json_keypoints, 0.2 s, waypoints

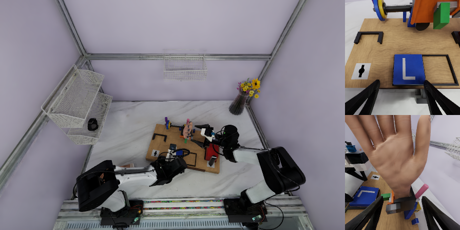R 326 -70 178, 38 92 -10, 87 -32 37, 74. L 226 56 70, 71 -16 -68, -22 -98 0, 88. Camera -119 71 883, 63 -2 -77, -2 -100 1
{"right": {"points": [280.4, -180.6, 190.3, 285.5, -55.3, 160.7, 367.4, -85.7, 195.2]}, "left": {"points": [140.9, 76.0, 151.5, 214.3, 3.6, 69.6, 238.3, 109.0, 69.4]}}

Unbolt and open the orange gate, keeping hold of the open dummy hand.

{"right": {"points": [280.6, -180.5, 190.3, 286.0, -55.3, 160.9, 367.5, -85.5, 195.4]}, "left": {"points": [142.9, 68.6, 168.1, 220.9, -8.3, 95.3, 243.2, 96.8, 87.8]}}
